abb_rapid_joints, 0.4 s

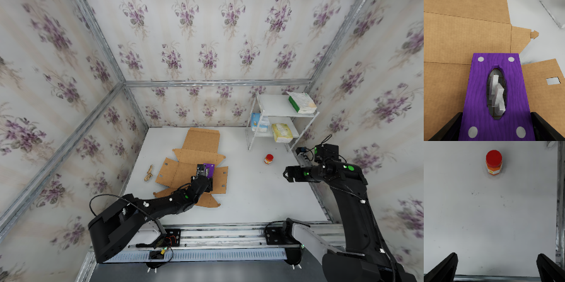R joints -15 61 66 -71 -6 -15, 224 -344 202, 42 1 -91, 1 -100 0, 91. L joints -50 80 26 15 -24 -31, 274 87 65, 77 -27 -58, -21 -96 17, 73. Camera -56 59 788, 64 -1 -77, -2 -100 1
T_ROB_R: MoveAbsJ [-15.3,61.4,65.6,-70.9,-6.5,-14.7], vmax, fine, tool0;
T_ROB_R: g_MoveTo 91.4;
T_ROB_L: MoveAbsJ [-49.7,80.5,26.2,15.1,-24.2,-30.8], vmax, fine, tool0;
T_ROB_L: g_MoveTo 72.7;

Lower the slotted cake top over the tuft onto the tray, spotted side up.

T_ROB_R: g_MoveTo 91.6;
T_ROB_L: MoveAbsJ [-47.3,81.5,26.4,15.4,-22.4,-28.1], vmax, fine, tool0;
T_ROB_L: g_MoveTo 67.2;
